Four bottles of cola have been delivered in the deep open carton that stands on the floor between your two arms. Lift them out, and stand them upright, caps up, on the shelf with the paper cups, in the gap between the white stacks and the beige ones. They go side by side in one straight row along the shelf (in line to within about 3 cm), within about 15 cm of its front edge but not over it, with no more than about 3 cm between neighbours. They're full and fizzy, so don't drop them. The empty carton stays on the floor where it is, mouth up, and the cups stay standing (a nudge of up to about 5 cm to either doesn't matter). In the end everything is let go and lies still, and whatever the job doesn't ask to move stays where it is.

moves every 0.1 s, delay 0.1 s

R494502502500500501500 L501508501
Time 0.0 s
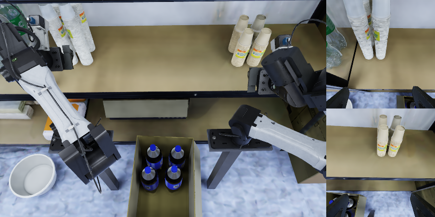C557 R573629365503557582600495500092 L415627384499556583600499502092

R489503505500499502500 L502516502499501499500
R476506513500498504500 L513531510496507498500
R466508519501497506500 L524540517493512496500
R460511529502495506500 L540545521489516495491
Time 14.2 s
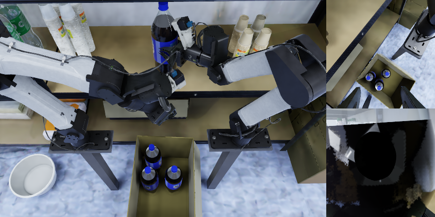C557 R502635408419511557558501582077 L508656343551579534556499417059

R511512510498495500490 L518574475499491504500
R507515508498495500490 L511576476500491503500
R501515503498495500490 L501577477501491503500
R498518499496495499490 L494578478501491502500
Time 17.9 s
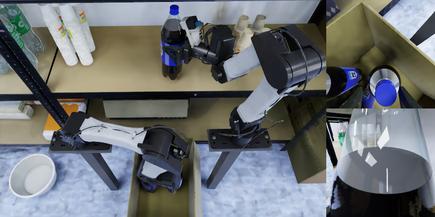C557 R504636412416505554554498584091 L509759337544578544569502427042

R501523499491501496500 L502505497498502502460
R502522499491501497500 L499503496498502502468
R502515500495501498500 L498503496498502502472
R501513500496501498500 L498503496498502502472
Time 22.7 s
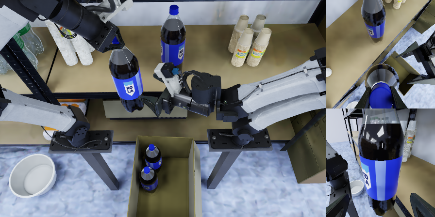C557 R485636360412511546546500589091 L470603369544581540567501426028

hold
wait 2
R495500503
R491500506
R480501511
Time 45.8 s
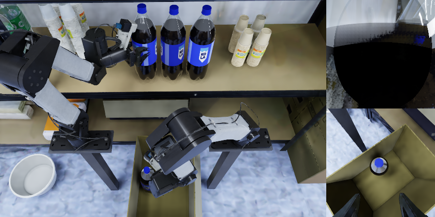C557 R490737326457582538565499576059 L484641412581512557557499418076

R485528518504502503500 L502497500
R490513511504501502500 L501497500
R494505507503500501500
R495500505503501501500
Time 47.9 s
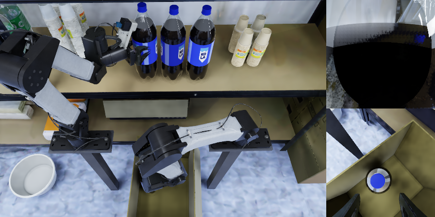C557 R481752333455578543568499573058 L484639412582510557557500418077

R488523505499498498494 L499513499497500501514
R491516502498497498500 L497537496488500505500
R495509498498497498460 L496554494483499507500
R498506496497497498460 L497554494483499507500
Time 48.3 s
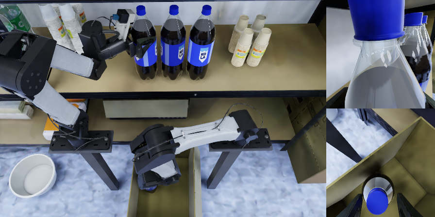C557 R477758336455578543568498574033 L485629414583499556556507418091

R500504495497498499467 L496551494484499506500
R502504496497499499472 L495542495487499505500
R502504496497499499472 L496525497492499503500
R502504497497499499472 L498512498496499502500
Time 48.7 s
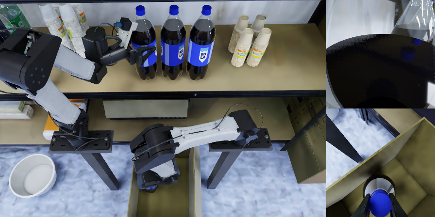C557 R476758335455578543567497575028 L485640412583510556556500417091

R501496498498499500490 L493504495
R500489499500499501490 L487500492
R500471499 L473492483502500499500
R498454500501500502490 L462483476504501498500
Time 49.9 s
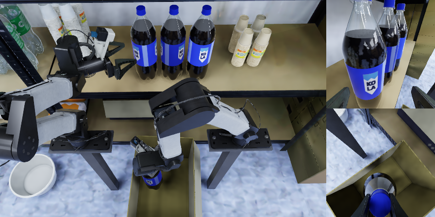C557 R479714333460584536564497577028 L470636394587511549549496413091

R486397510507504511490 L500497497503502500500
R482394509507504513490 L499495498504501500500
R480390510506503516490 L500496498504501500500
R477386511505503519490 L500497499503501500500
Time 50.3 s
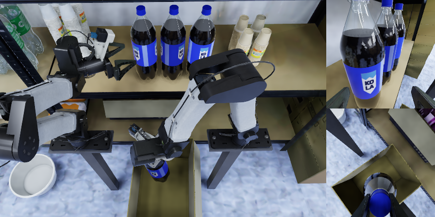C557 R485689335468587539563489577028 L470635393587509548548498412091

R482384517504503520490
R490385522504503520490
R505395531504502518490
R517405537505501516490
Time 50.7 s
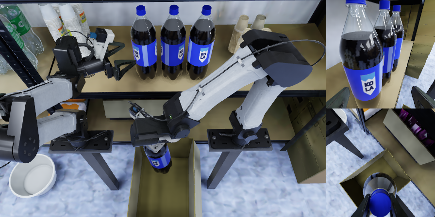C557 R488668339465586538566494575028 L471635393588509547548499412091

R527414542506500515490 L506502497499499501500
R532419543506499514490 L512503494
R534421544506498514490 L526506485497499502500
R535422543506498513490 L536509478495497502500
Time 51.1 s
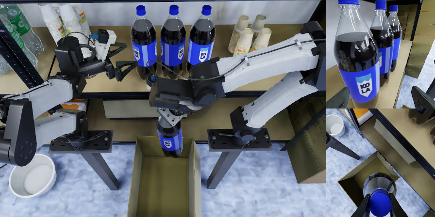C557 R503652353465586537569496573028 L475635389589510544544500410091

R532416538507496512490 L538511470494495502500
R528408534507494512490 L533511468494490502500
R518399526508493514490 L529507469496487501500
R511394520509492515490 L526502473498485500500
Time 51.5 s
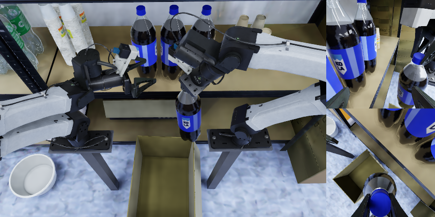C557 R519631366469588536571497570028 L494637369593513534535499406091

R502400512509491514490 L524495479500483499500
R497411506508492513490 L525492483501483498500
R495431501508493511490 L518492493501483498500
R496444499508495511490 L511487500501484497500
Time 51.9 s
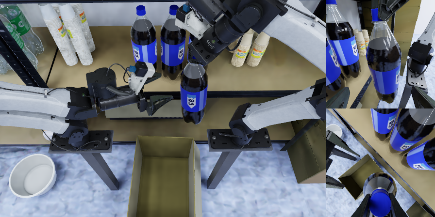C557 R519612369464587535568498574028 L503639358591514539539502408091

R498457498507497511490 L504484507500486496500
R499464499507498511490 L502482508500490495500
R500468499508499511490 L501484508499493496500
R501469499508499511490 L502485504499495496500
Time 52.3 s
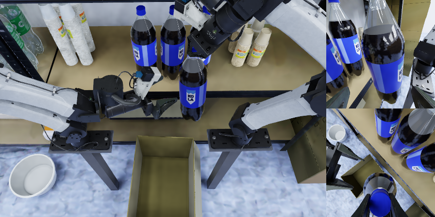C557 R518610369463587534567499575028 L503639359588513545545504411091

R501469499508499511490 L503485502499497496500
R501469499508499511490 L504486502499497496500
R501471499507500510490 L503490502499498497500
R502477499506500508490 L501495501
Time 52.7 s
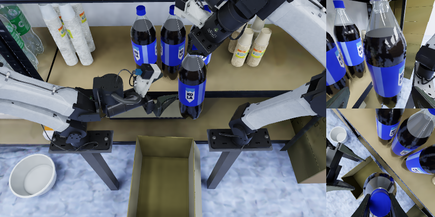C557 R518606369459584536566500575028 L504636360587511548548502412091

R501486500504500505490 L501497500
R499495500 L501497499
R498500501 L501498499
R498500502
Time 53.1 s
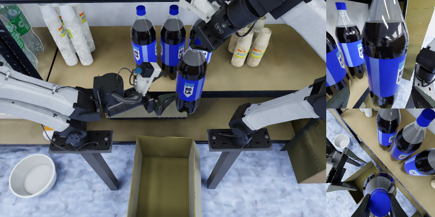C557 R519603368455581539566500575028 L504635360587510548548501412091

R498500502
hold
hold
hold
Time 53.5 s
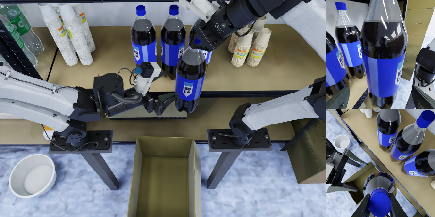C557 R518603369455580539566500575028 L504635360587510548548501412091

hold
L505501501
L511501503
L522502508
L530505512
L531505514
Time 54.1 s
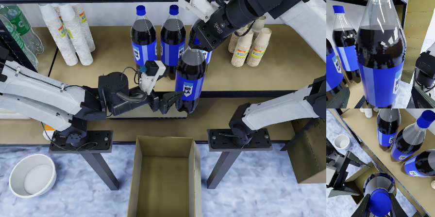C557 R518603369455581539566500575028 L512635363587509549549501413091

L528504514
L523501512
L520502510
L513502507
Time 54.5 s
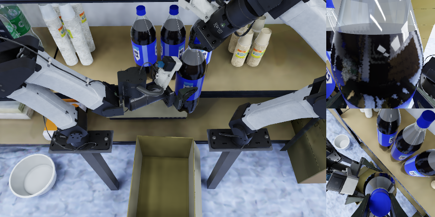C557 R518603369455581539566500575028 L520636367587510549549500413091

L509502505
L504502504
L502502503
L500502503500501501460
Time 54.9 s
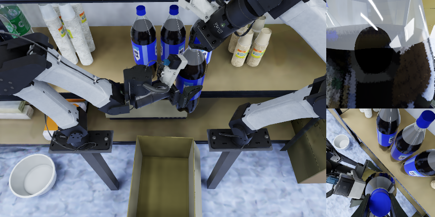C557 R518603369455581539566500575028 L521636367587510548549500413091

L500502502500501501460
L501501500500502501460
L502501498500502501460
L502501498500502501460
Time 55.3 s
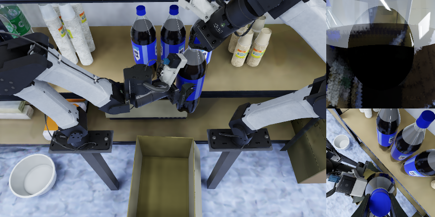C557 R518603369456581539566500575028 L521636369586510549550500413075

R500500499500500500532 L501501498
R500500499500500500532 L501501498
R501502499499500500526 L501500498
R505520495494500493500 L501478502503499492490
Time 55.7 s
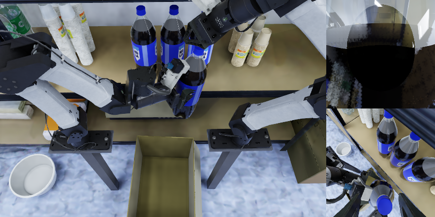C557 R518596370449574544567501574059 L521647366586524544545503411075

R502524496493499491500 L502461505504497486490
R501521497494499493500 L501465506503497488490
R500517499496500495500 L500474505502497492490
R504509494498500498500 L495480507502497494490
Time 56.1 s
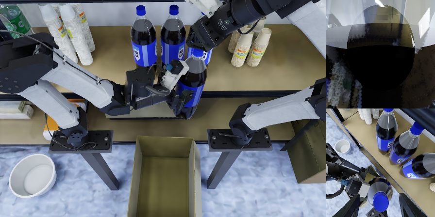C557 R519601369454578542567500574059 L521641367588516545545502411075

R509501489 L491484508501497496490
R518494481502500503500 L479488511501498497490
R526488475505501506500 L469494514
R526487477505502507500 L455503516
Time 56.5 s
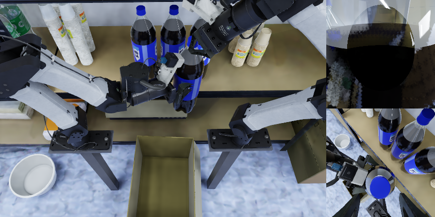C557 R524600362451577540563500578059 L514633372586508550550500414075

R522490485504504506500 L447512515499502503490
R513493496503506504500 L444516512499504504490
R506495502502506503500 L446513509499507503490
R504495504502506502500 L449508507499509501490
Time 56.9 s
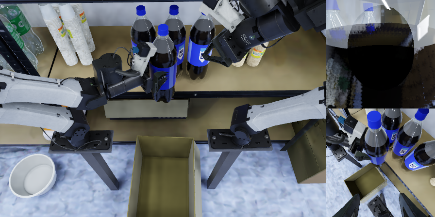C557 R528599358449575542564500577059 L491634382581511557557501418075

R504495503501504502500 L453506504499512501490
R503495502501503502500 L458508500499514501490
R503495502501503502500 L462511496498516501490
R502495501501502502500 L464514496496518502490
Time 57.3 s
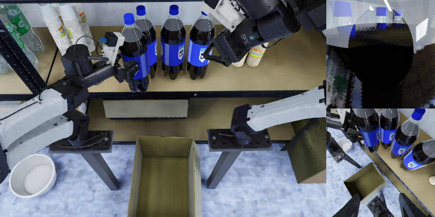C557 R528599359450575544566500575059 L470631390578507562562503422075

R502495501 L465516498494519502490
R501496500 L470514506494518501490
R501496500 L475505513496517498490
R501497500 L491495520500514497490
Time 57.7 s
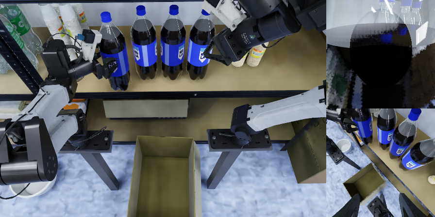C557 R529598359450574545567500575059 L456636397578512562562499422075

L504494526501510497490
L514502524497507497490
L516513525491503496490
L514521520488501496490
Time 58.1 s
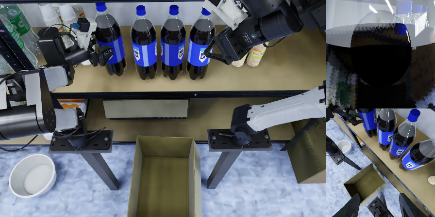C557 R529598359450574545567500575059 L456632407580507560560508420075

L510524518489500496490
L506522512491500497490
L505521506491501497490
L505519500490503497490
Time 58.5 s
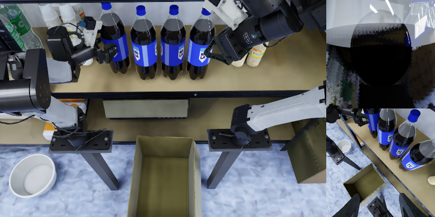C557 R529598359450574545566500575059 L457635413577507563563506422075

L506517497491504498490
L506516496491504498490
L506516496491504498490
L506516496491504498490
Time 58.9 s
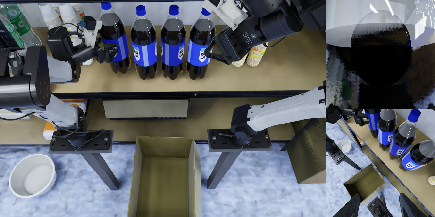C557 R529598359449574544566500575059 L457636413577507563563505423075

L507516495491504498490
L506513495492504498490
L504509495494504498490
L503505496497503499490
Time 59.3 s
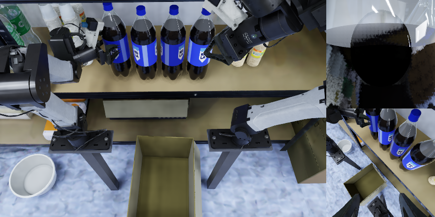C557 R529598359449574544566500575059 L458639413578510561562500421075

L502503496498503499490
L501502497
L501502498
hold
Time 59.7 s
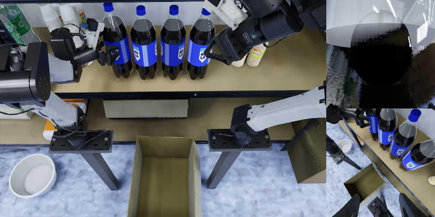C557 R529598359449574544566500575059 L459639412580510559560498420075

hold
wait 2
L499504500
L500506500499499500490
L500509499498499500490
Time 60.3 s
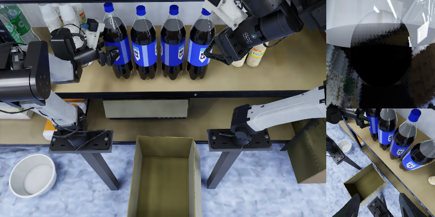C557 R529598359449574544566500575059 L459640412580510559560498420075

L499511499497499500490
L499510498497499500517
L499509498498499500517
L499507497498499500515
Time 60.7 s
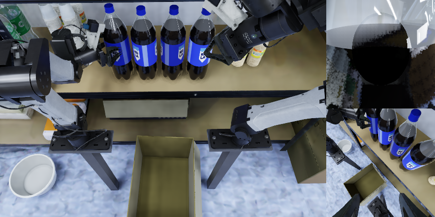C557 R529598359449574544566500575059 L459638412581507558558502418090

L498517498493498500500
L498518499492497500500
L498518499492496500500
L492517496492496500500
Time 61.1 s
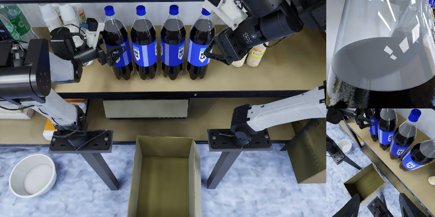C557 R529598359449574544566500575059 L459638412582507557557502418091

L487514493493496500500
L477506483496498501500
L469500475
L465496471503500501500
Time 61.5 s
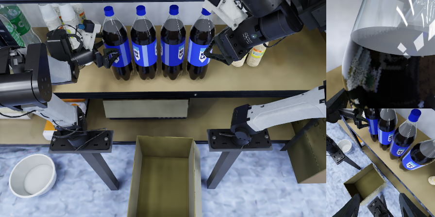C557 R529598359449574544566500575059 L453639409579511560561493421091

L467494470506502502500
L475497473505503502500
L484491478509505503500
L491486487514506504500
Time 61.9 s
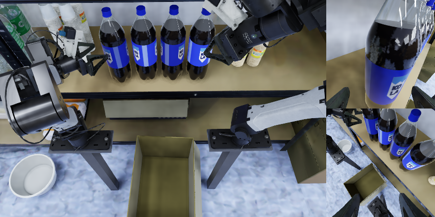C557 R529598359449574544566500575059 L442640400578513562563486424091

L495488492514506505500
L498493495511505504500
L499495498509503503500
L499497499507502502500
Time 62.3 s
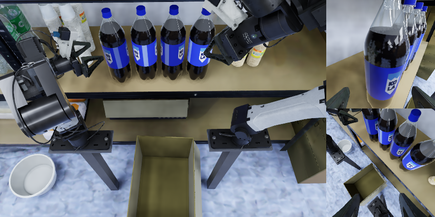C557 R529598359449574544566500575059 L441637399579510560560497420091

L500499498503501500500
L500500498
L500501498
L500502499
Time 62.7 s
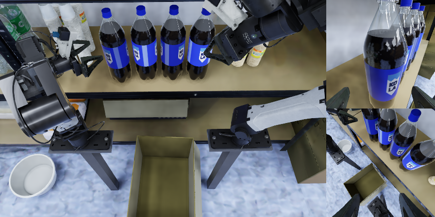C557 R529598359449574544566500575059 L441636399580509560560499420091

L500502499
L500503499
L500503499
L501503499
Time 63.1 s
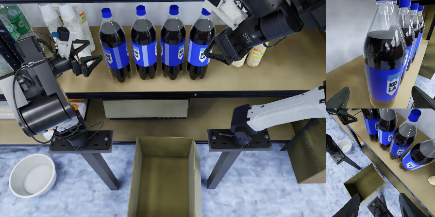C557 R529598359449574544566500575059 L441636399580509560560500420091

L501503499
L501503499
hold
hold
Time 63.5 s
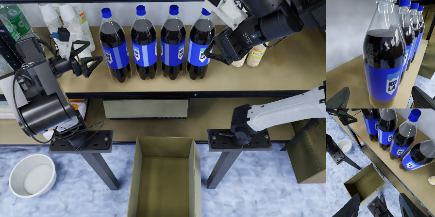C557 R529598359449574544566500575059 L441636398580509559560499420091

hold
hold
hold
hold
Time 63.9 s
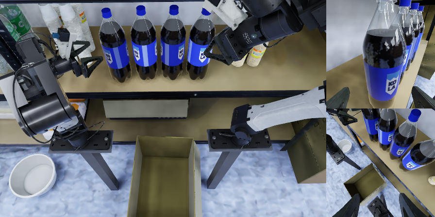C557 R529598359449574544566500575059 L441637398580509559560499420091

hold
hold
hold
hold
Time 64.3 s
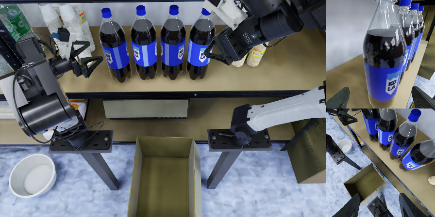C557 R529598359449574544566500575059 L441637398580509559560498420091

hold
hold
hold
hold
